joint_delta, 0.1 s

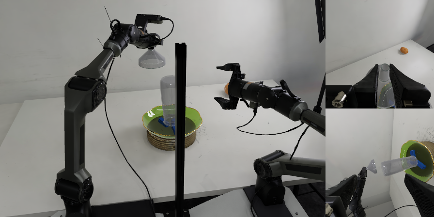R joints 20 34 -30 12 12 88, 236 -195 303, 90 39 -19, -24 8 -97, 100. L joints -31 107 -120 -1 43 -1, 478 10 382, 78 -45 -44, -50 -87 1, 21. Camera -665 126 747, 86 -12 -50, -15 -99 -2

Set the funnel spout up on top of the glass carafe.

R500500500500500500499 L461484479508536491486
